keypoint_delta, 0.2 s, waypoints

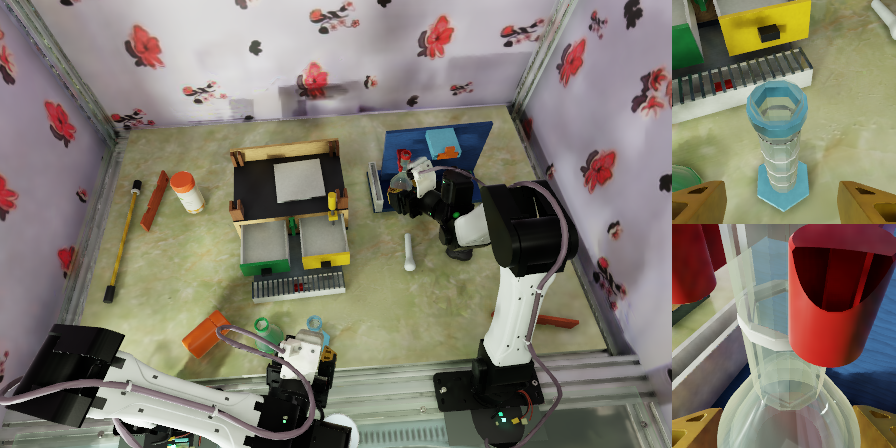R 147 795 593, -54 37 76, 81 -1 58, 54. L -59 729 185, 19 50 84, 98 1 -22, 49. Camera 841, -2 85 52, 100 2 0

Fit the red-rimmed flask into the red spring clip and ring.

R500499500531495524465495477
